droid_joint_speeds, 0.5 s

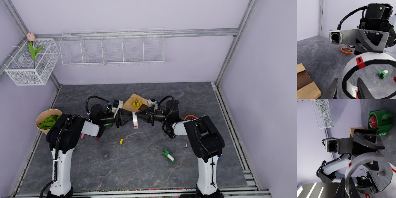R joints 20 115 55 57 -64 96, 380 -9 163, 12 99 -2, -15 0 -99, 7. L joints -17 129 61 67 68 -12, 407 21 111, 11 -99 1, -97 -11 23, 32. Camera -106 -60 888, 63 -1 -78, -2 -100 -1

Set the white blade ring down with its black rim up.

[0.00, 0.00, 0.00, 0.00, 0.00, 0.00, 1.00, 0.00, 0.00, 0.00, 0.00, 0.00, 0.00, 0.65]
